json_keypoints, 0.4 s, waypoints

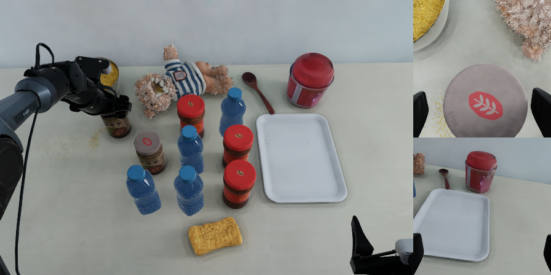R 171 -284 196, 97 -1 -26, 3 -99 15, 100. L 497 268 103, 47 -9 -88, -19 -98 0, 90. Camera 12 24 702, 55 0 -84, -1 -100 0
{"right": {"points": [54.8, -283.0, 227.0, 168.6, -224.6, 186.6, 172.6, -343.1, 204.4]}, "left": {"points": [440.8, 279.7, 208.7, 486.3, 214.3, 103.3, 507.5, 322.4, 103.0]}}

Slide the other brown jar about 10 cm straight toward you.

{"left": {"points": [440.8, 278.1, 208.7, 486.4, 214.5, 103.4, 507.3, 318.5, 103.0]}}
